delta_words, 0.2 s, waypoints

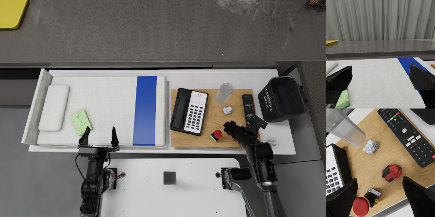R 278 781 177, 1 85 53, 82 30 -49, 79. L -291 742 174, 3 -3 100, 100 4 -3, 99. Camera 933, -4 94 33, 100 4 0

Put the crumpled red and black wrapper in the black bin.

R right 9 down 3 away 4 tipnear 15 cw 13 tipleft 3 close 1
